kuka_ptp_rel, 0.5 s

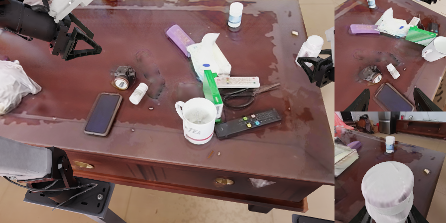R joints -9 116 42 54 -47 -16, 454 -260 71, 76 61 -23, 63 -77 2, 45. L joints 17 74 70 -67 43 59, 283 274 226, 43 -59 -68, -78 -62 5, 63. Camera -109 -10 554, 55 18 -81, 19 -98 -9

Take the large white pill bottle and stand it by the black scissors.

R: PTP_REL {A1 -0.14, A2 6.00, A3 0.24, A4 5.68, A5 -0.22, A6 0.05}
R: GRIP(28.5)
L: PTP_REL {A1 7.10, A2 -0.74, A3 -0.40, A4 -1.56, A5 -0.75, A6 1.79}
L: GRIP(63.5)
